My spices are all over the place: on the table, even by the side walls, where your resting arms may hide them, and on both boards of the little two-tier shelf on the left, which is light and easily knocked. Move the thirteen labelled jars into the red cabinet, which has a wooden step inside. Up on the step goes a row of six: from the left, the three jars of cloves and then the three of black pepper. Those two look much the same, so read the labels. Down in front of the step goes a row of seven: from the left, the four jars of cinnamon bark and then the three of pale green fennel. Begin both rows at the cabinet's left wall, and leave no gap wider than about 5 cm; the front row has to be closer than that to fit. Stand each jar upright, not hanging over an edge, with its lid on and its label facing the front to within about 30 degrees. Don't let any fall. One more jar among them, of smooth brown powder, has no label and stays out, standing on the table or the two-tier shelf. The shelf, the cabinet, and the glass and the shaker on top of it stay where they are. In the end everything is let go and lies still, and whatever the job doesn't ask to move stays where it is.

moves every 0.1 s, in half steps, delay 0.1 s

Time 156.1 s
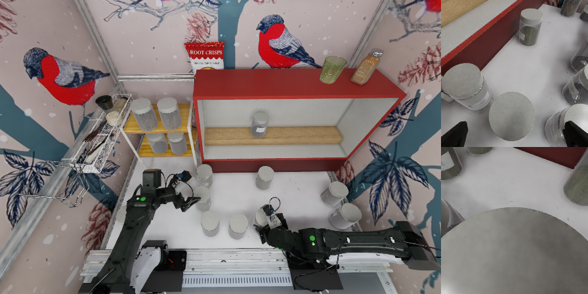C550 R544699315460562568586499551080 L474673337574551544552499414092

R501496503
hold
hold
hold
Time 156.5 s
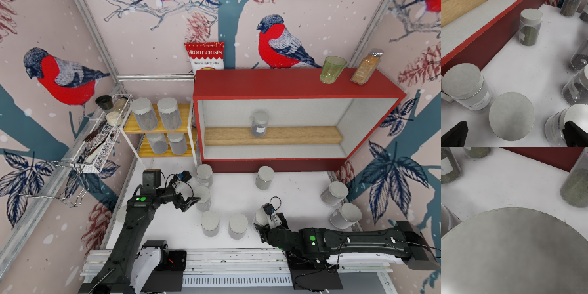C550 R545699315461561569586499550080 L474673337574551544552499414092

hold
R506486511498496493500
R516470524499494487500
R517450539497498490500
R511444543496498494500
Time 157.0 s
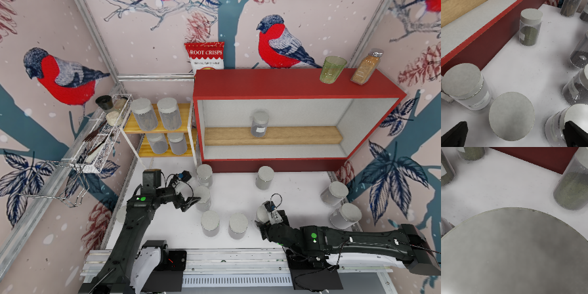C550 R547694320465561571588497547080 L474673337574551544552499414092

R508452544495498496500
R506458543493498495500
R506460545493498495500
R502458548494498498500
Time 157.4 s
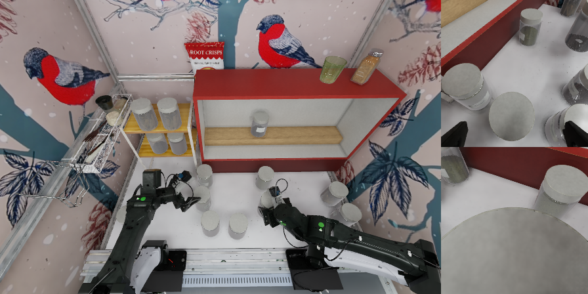C550 R551684330471562573592498539080 L474673337574551544552499414092

R503456551496498500500
R503454553497498501500
R503454553497498501500
R501452556499498504500
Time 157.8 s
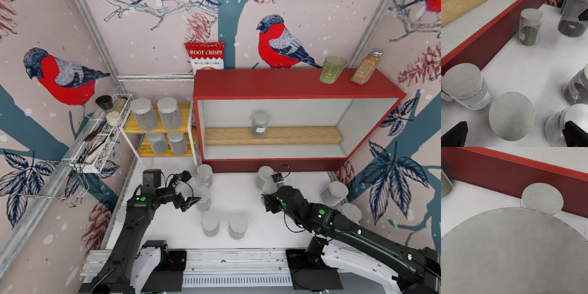C550 R554678339477563574595497532080 L474673337574551544552499414092

R504454560499498504500
R505456562499498504500
R505456564502498505500
R503456568504496506500
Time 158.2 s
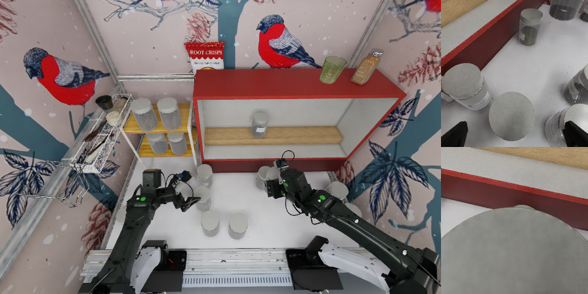C550 R558670351483563575597498524080 L474673337574551544552499414092

R504458571504498506500
R504454577506498507500
R505452579508498507500
R508454578508498507500
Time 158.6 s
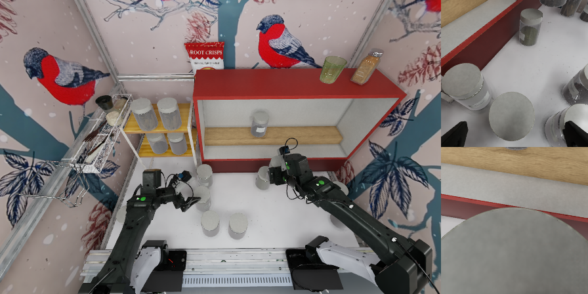C550 R563666361488564576598497518080 L474673337574551544552499414092

R509458579506498507500
R509462579506498507500
R511466575504498506500
R514472572503498503500
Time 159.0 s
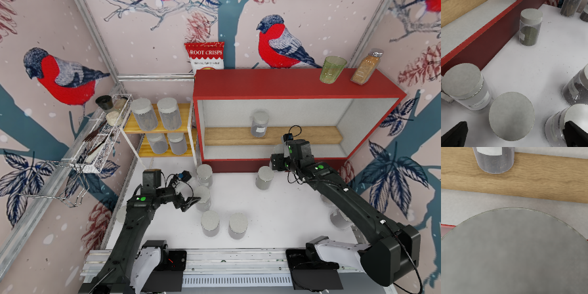C550 R568661374493564576599498510080 L474673337574551544552499414092

R514472572501498503500
R514474572501498503500
R516478573499498504500
R517480571499498504500
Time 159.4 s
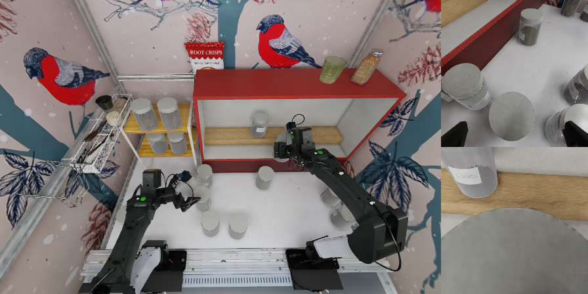C550 R573657387497564577600498505080 L474673337574551544552499414092

R516482573499498504500
R514484574501498503500
R510488577
R508490578501494503500
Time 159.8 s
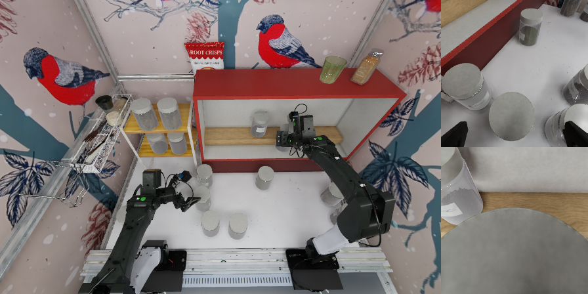C550 R577654399501564577600498500080 L474673337574551544552499414092

R500496582500492504500
R494500581500492504500
R488506573500490504500
R488512564499490502500
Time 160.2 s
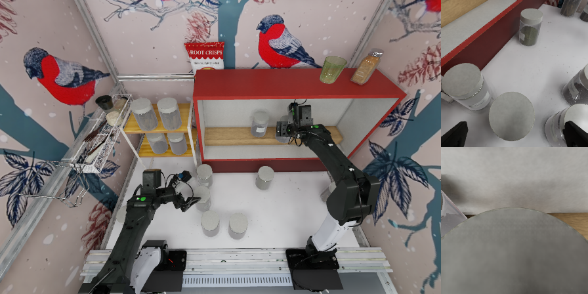C550 R579653411502563577600499498080 L474673337574551544552499414092

R489514560501490503500
R491512561501490503500
R491510544501490503500
R491512539503490503500
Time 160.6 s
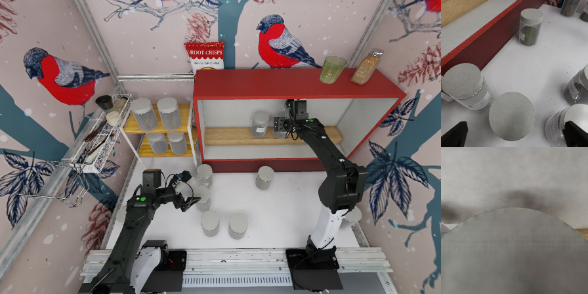C550 R579655421502563577600499499080 L474673337574551544552499414092

R490514535505490504500
R489512539507490505500
R490510541507490503500
R490500535509490504500
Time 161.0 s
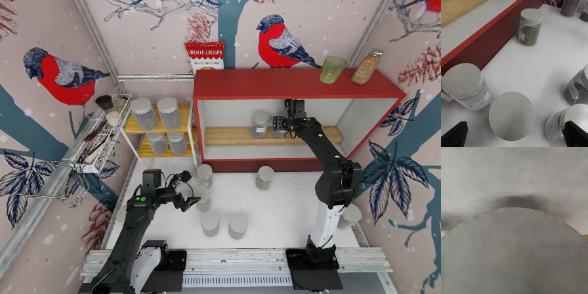C550 R579659424502565576600499499080 L474673337574551544552499414092

R490498526509492504500
R489498517507492503500
R488504515505492504500
R487512510503494503500
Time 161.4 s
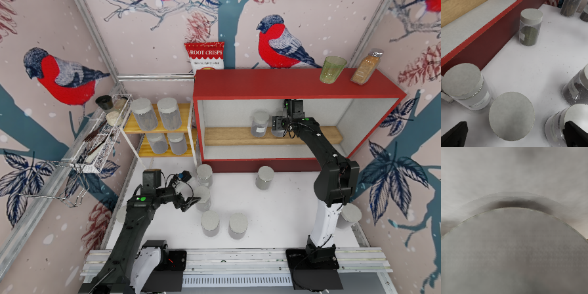C550 R578659425502564577600499499080 L474673337574551544552499414092

R487516510503494503500
R487516510503494503500
R492516510503494503500
R492512510504494501500
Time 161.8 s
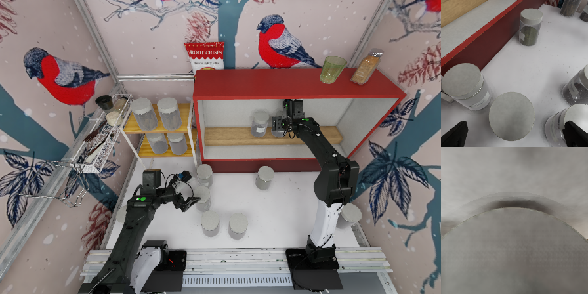C550 R578660425502564577600499499080 L474673337574551544552499414092

R492510510504494501500
R492508510504494501500
R492508510503494503500
R493506508503494503500
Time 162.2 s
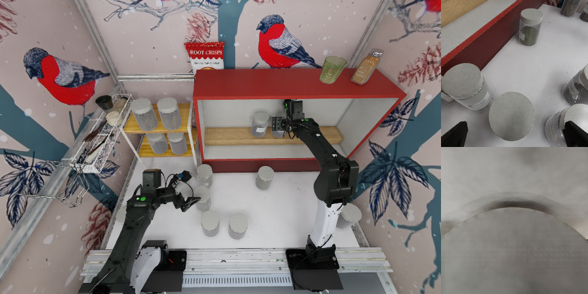C550 R578661426502564577600499499080 L474673337574551544552499414092

R491506505501494503500
R492506503
R493504502
R497504501
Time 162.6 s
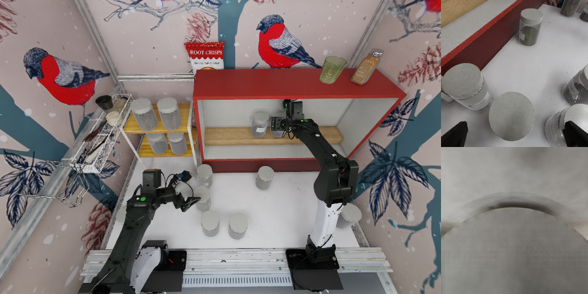C550 R577661426500562578600500501080 L474673337574551544552499414092

R500506500
R500504500
hold
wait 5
R500502500500502500514
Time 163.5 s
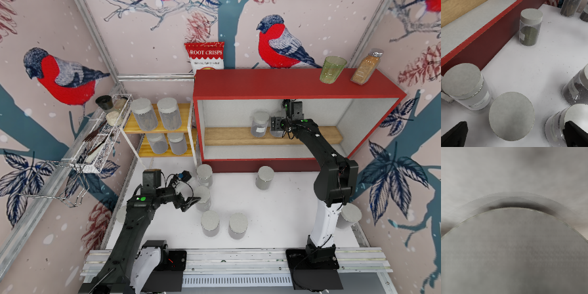C550 R577661426499563578600500501080 L474673337574551544552499414092

R500502500500502500512
R502502501500500500509
hold
hold
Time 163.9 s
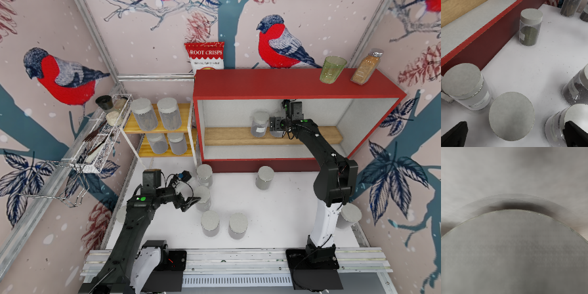C550 R577661426499563578600500501091 L474673337574551544552499414092

hold
R500482474500502500500
R503464449498502499500
R507450429
R509436413
R509428418
R506436425501504498500
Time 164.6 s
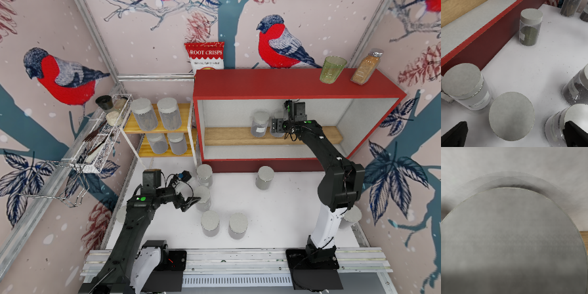C550 R578656418499563577600500501091 L474673337574551544552499414092

R504454437
R499472442497502497500
R491478442496494499500
R483472440498486499500
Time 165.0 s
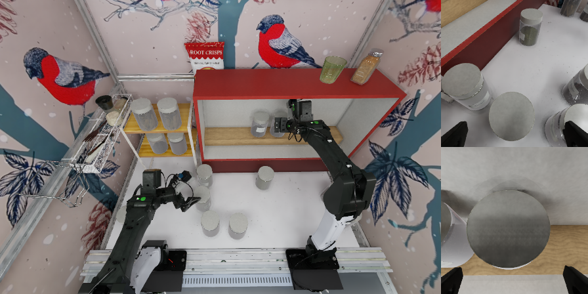C550 R578651412499563578600499502091 L474673337574551544552499414092

R475470432500476500500
R469474427500468500500
R465490421496460499500
R463500419493454497500
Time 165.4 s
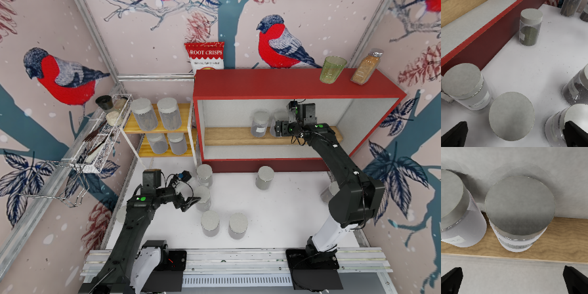C550 R575649404491563577599499513091 L474673337574551544552499414092

R460510417491448496500
R456514416490444498500
R455514413492442499500
R453514412492440499500
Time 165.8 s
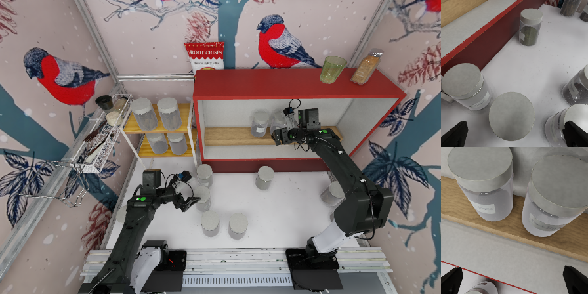C550 R569652395473567569593500537091 L474673337574551544552499414092

R451514412494440498500
R450514409494438498500
R451516407494438500500
R448514404494438500500
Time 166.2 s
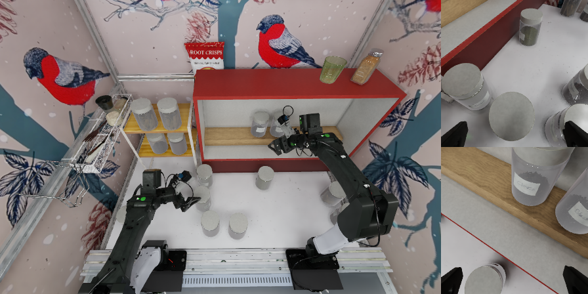C550 R562656386456569557579500561091 L474673337574551544552499414092

R447516401494438500500
R446516399494436500500
R446522399493436502500
R446526397493436502500
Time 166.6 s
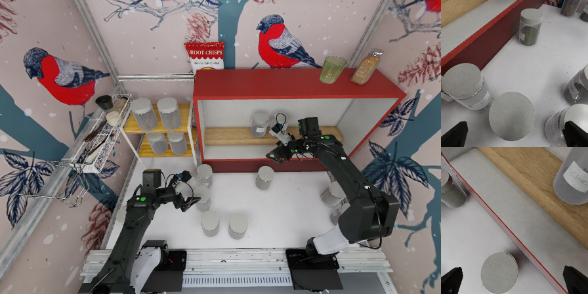C550 R556659377443571542560500580091 L474673337574551544552499414092

R446532397490436503500
R450532398488438502500
R453530397488438502500
R453532395488438502500
